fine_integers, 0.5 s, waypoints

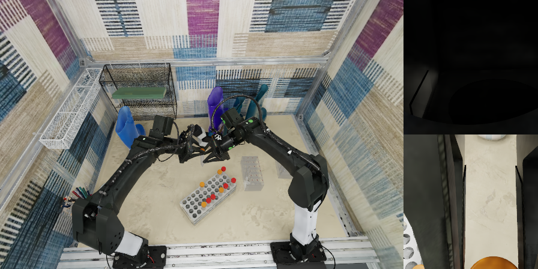R 309 44 228, -21 81 -56, 97 23 -3, 35. L 315 56 271, 17 -85 -50, -98 -20 1, 20. Camera -107 58 887, 63 -1 -78, -3 -100 -1
30920,4369,22813,-14131,-17561,-7208,3462,31518,5556,27070,17687,-14338,10156,2000

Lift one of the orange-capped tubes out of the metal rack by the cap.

31578,4628,22554,-14581,-17629,-7333,3566,31515,5557,27074,17684,-14340,10181,1656
